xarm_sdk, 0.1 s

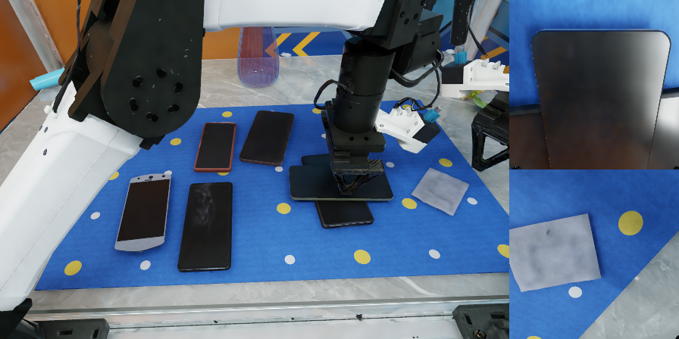R 224 -325 94, 4 4 -100, 59 -81 -1, 93. L 239 -113 53, 1 -1 -100, -100 6 -1, 89. Camera -108 26 392, 72 0 -70, -3 -100 -3
right.set_servo_cartesian([223.5, -325.4, 93.5, -179.6, -3.4, 36.4])
right.set_gripper_position(849)
left.set_servo_cartesian([238.5, -112.6, 52.7, -179.4, -0.6, -93.5])
left.set_gripper_position(812)

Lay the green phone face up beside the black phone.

right.set_servo_cartesian([223.4, -325.4, 93.4, -179.6, -3.4, 36.3])
right.set_gripper_position(850)
left.set_servo_cartesian([238.8, -113.0, 42.7, -180.1, 0.3, -93.5])
left.set_gripper_position(804)
